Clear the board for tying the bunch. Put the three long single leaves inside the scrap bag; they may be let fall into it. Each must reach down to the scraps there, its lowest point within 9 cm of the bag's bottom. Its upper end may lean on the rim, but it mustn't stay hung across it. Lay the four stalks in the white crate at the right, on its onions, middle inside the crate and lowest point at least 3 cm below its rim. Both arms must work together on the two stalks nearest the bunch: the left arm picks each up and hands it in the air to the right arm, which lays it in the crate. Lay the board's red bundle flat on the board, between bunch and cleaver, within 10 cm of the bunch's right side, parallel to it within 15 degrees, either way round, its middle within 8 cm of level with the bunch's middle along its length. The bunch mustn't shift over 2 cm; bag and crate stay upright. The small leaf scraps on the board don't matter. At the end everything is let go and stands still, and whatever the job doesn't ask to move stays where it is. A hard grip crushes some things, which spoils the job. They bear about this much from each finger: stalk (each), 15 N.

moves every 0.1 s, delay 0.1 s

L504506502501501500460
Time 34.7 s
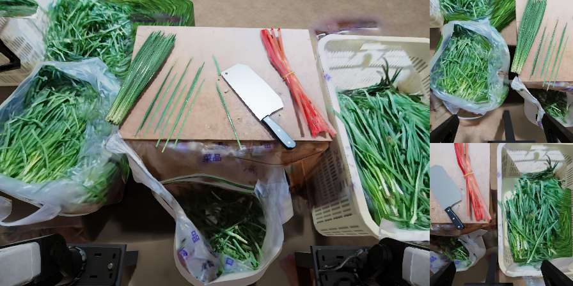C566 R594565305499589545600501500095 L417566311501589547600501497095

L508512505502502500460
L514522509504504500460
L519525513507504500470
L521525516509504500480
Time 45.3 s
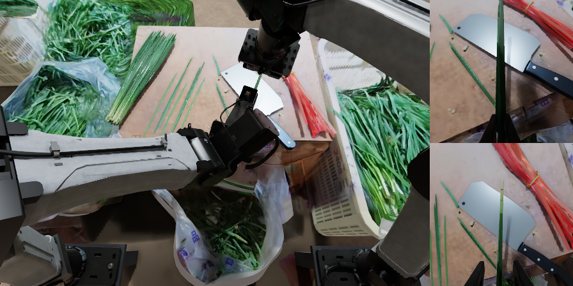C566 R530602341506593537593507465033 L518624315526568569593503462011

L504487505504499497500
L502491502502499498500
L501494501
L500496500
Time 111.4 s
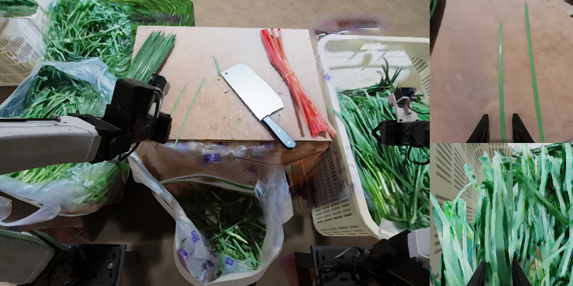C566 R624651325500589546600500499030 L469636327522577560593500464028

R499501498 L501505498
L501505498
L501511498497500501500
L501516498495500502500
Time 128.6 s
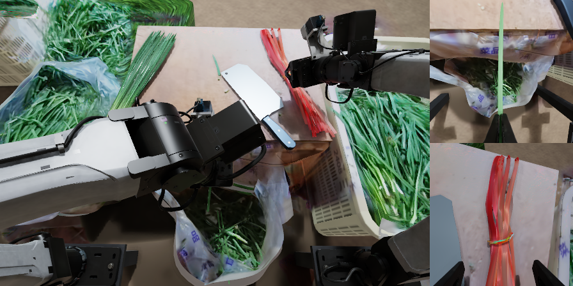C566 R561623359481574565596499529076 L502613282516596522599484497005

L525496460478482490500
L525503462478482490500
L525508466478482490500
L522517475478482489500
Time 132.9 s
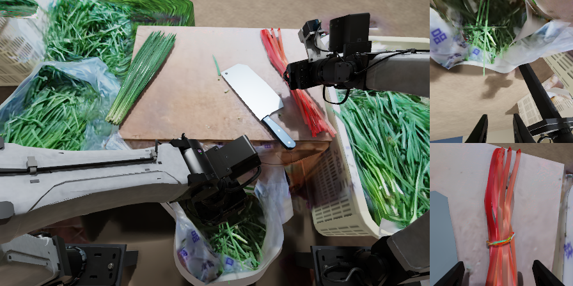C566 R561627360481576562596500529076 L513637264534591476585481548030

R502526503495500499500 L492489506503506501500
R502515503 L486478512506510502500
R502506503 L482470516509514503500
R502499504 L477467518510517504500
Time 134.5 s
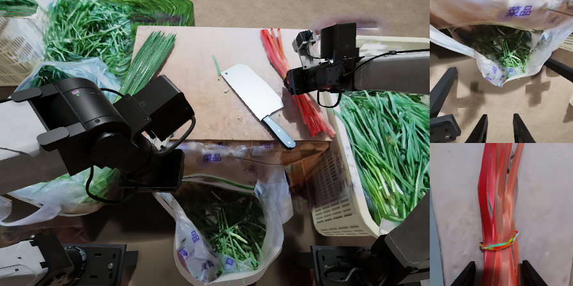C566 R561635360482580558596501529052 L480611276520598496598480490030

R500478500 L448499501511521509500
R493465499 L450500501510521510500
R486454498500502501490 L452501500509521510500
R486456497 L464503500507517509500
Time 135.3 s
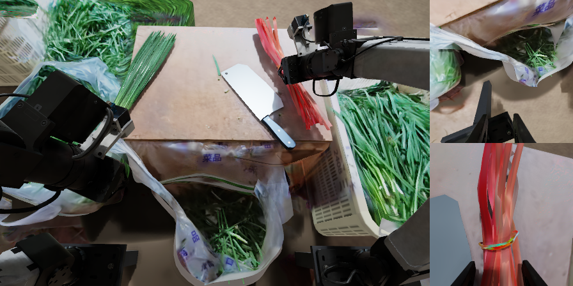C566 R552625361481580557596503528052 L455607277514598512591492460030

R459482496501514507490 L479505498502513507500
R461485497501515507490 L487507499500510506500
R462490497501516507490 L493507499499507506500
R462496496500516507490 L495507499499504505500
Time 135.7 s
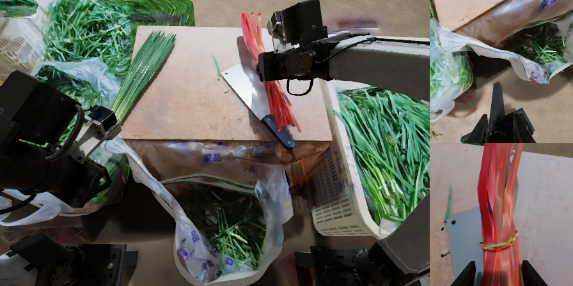C566 R537621359480578560597510521052 L449606277513598516587497450030

R461499496499516506490 L495507499498502504500
R462499497499516506490 L495507500498502504500
R462496497500516506490 L496506500499502503500
R463496496500516506490 L497504500
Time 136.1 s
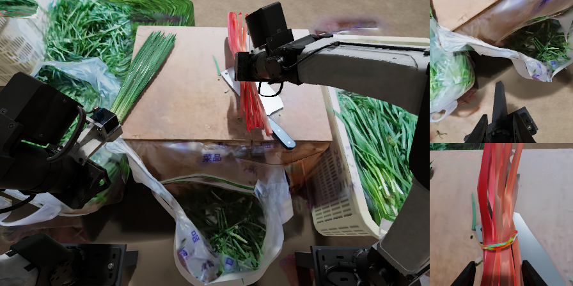C566 R522621358480577561598517511052 L449607277511598515585498448030

R463497496499516506490 L498502501
R463498496499516506490
R464498495499516506490
R465499494499516505490
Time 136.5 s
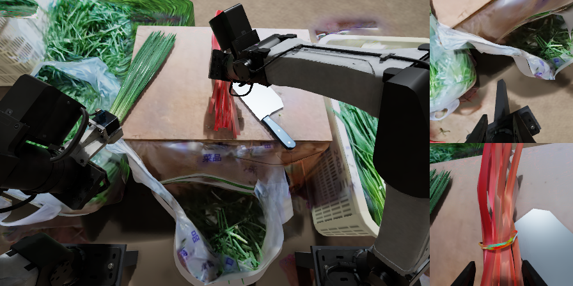C566 R507621358481575563597524501052 L448608277509599514585500447030

R465499493499516505490
R465499494499516504490
R466500493499516504490
R466500493499516504490
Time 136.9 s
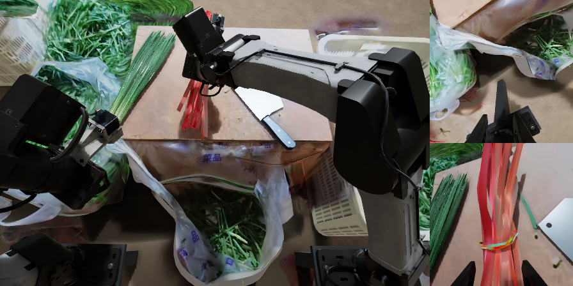C566 R492620357482574565594532491052 L448608277509599514585500447030

R468503492499516503490
R468505492499515503490
R473514491500512501490
R478521491500510500490
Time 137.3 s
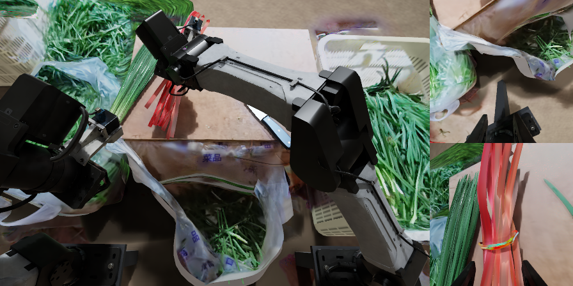C566 R477620357482572567590539481052 L448608277509598515585500447030

R492526492499508496490
R501526495499506495490
R507521497499505494490
R508515499500505495490
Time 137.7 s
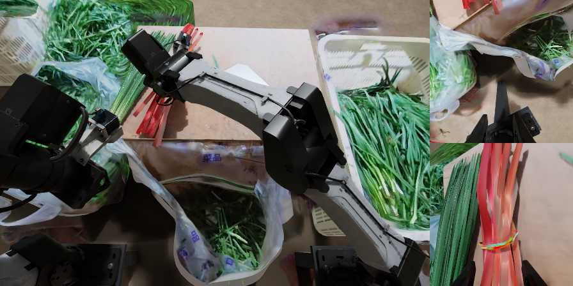C566 R471628355485574566589539477052 L448608277509598515585500447030

R507512499500504495490
R507510499500504495490
R506507498500504496490
R507506497500503496490
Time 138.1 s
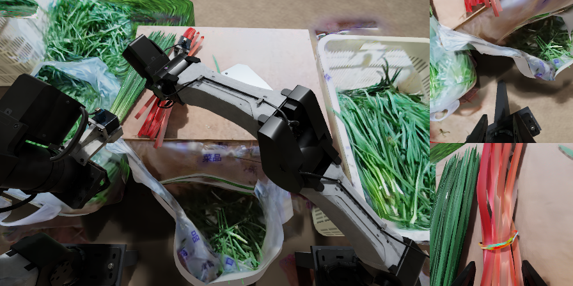C566 R471631355487574566590537476052 L448608277509598515585500447030

R507505497500503496490
R507506497500503496490
R507505497500503496490
R507505497500503496490
R506505497500503496521
R505504497500502497521
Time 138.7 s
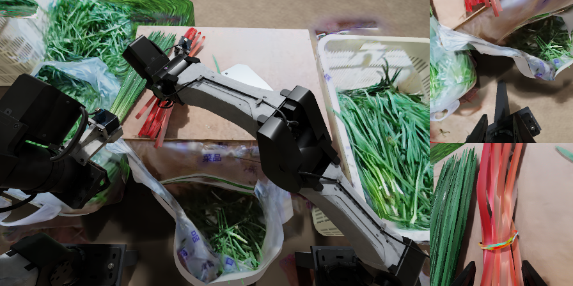C566 R472632356488574566590536475053 L448608277509598515585500447030

R503504497500501498518
R501502497
R500502498
R499501498
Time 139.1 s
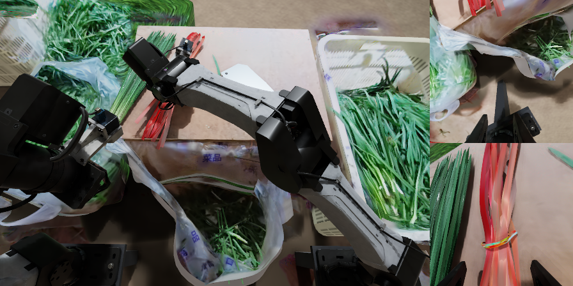C566 R473633355491574566590534474072 L448608277509598515585500447030

R499489497
R500478496
R502464493
R502448492
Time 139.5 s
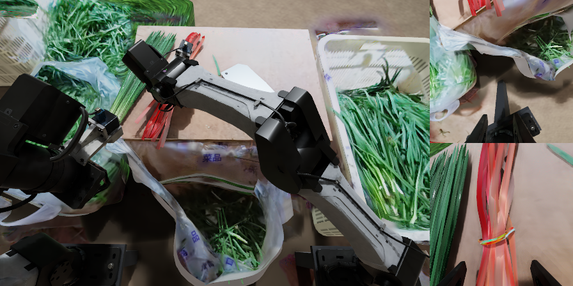C566 R474634354493576565591532473072 L448608277509598515585500447030

R500438494502500503500
R504427493504500505500
R510422490505500506500
R520427486504500505500
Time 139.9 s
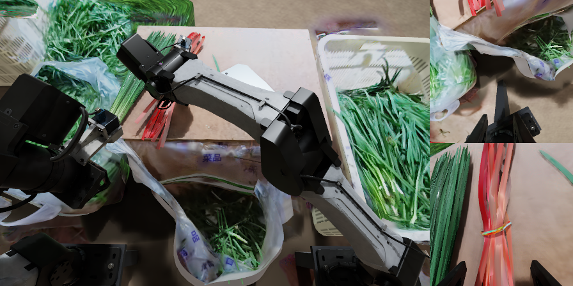C566 R475627351494577563592529473072 L448608277509598515585500447030

R524436484504500505500
R525449485503500504500
R522459488503500504500
R517464492504500505500
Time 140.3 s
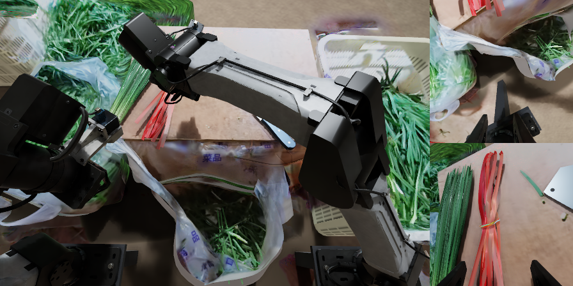C566 R483613344494577563592529473072 L448608277509598515585500447030

R511468498504501505500
R509468499504501506500
R508468500504501506500
R510468499504500506500
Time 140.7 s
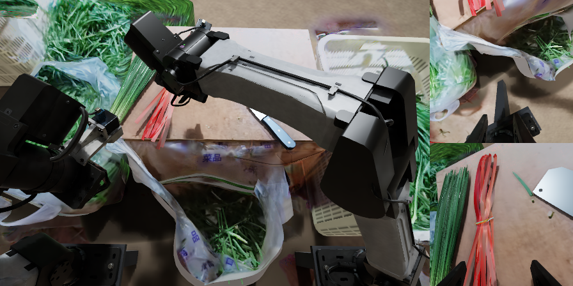C566 R486611341494577563592529473072 L448608277509598515585500447030

R509467500505500506500
R507467500505500506500
R506468500504500506500
R507470500504500505500
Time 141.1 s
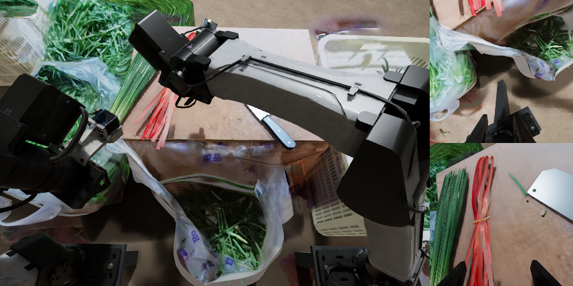C566 R489609339494577563592529473072 L448608277509598515585500447030

R507471500504500505500
R506473501504500505500
R504474503504500505500
R502475504504500505500
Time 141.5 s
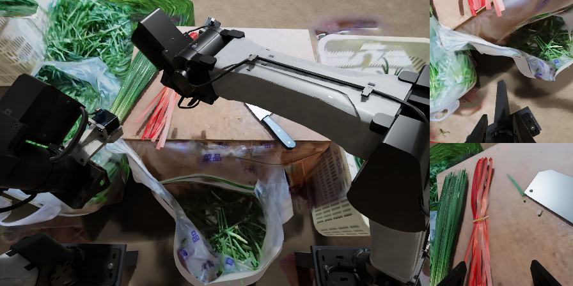C566 R490607338494577563592529473072 L448608277509598515585500447030

R502476505504500505500
R502476505504500505500
R502476504504500505500
R502478504503500505500
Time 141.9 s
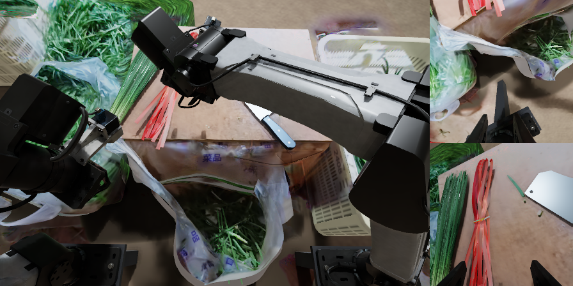C566 R490606338493576564591531473072 L448608277509598515585500447030

R501485503502500503500
R499495501
R498502500
R498503499
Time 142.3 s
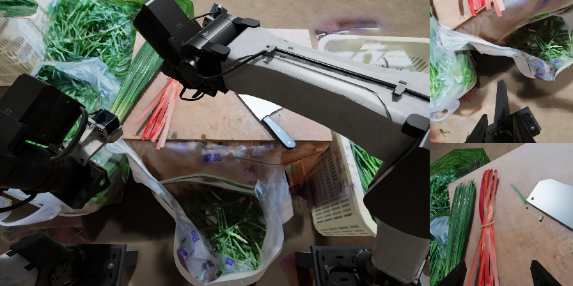C566 R491600339491574567590535473072 L448608277509598515585500447030

R498503499
R498503499
R498503500
R498503500
R499503500
R499504500
R500505499
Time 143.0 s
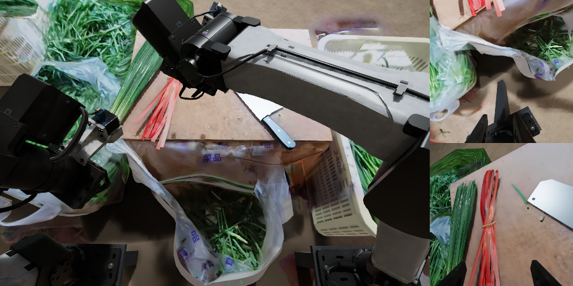C566 R491600340490574567590535474072 L448608277509598515585500447030

R500505500
R500505500
R500505500
R500504500
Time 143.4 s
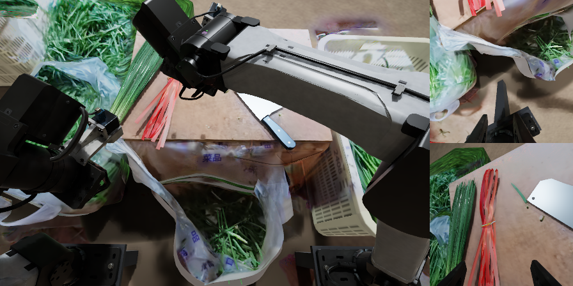C566 R491600339491574566590535474072 L448608277509598515585500447030

hold
hold
hold
hold
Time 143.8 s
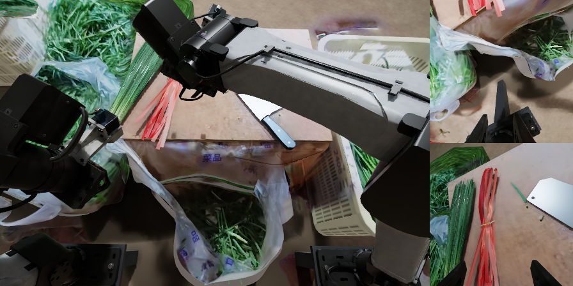C566 R491601339491575566590534474072 L448608277509598515585500447030

hold
hold
hold
hold
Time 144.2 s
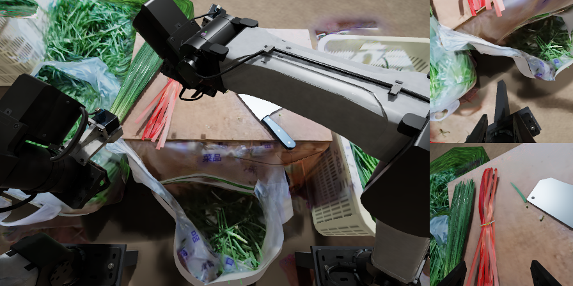C566 R491601339491575566590534474072 L448608277509598515585500447030

hold
hold
hold
hold
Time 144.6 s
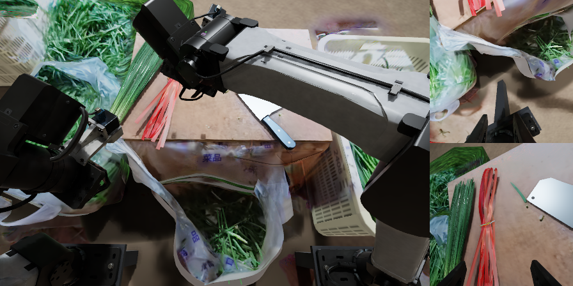C566 R491601339491575566590534474072 L448608277509598515585500447030

hold
hold
hold
hold
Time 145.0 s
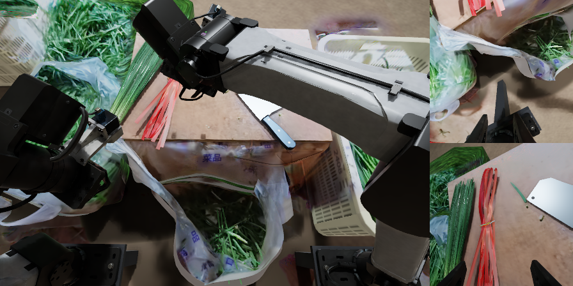C566 R491601339491575566590534474072 L448608277509598515585500447030

done
